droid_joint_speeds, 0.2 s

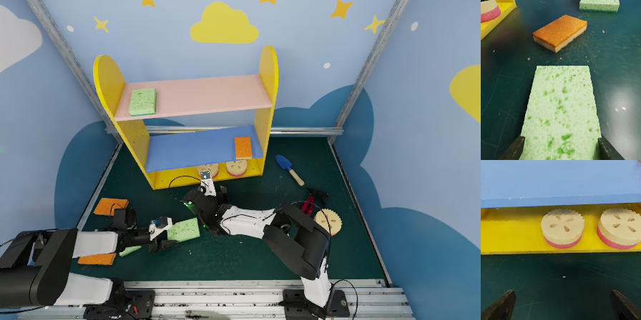R joints 58 113 69 4 39 29, 359 55 108, 85 15 -50, 17 -99 0, 92. L joints 3 86 15 7 57 61, 219 178 27, 29 -82 -50, -95 -32 -2, 61. Camera -51 -55 800, 63 -2 -78, -1 -100 2

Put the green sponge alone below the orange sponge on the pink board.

[0.00, 0.00, 0.00, -0.01, 0.00, 0.00, 0.00, 0.00, 0.02, 0.00, 0.01, -0.01, 0.00, 0.41]
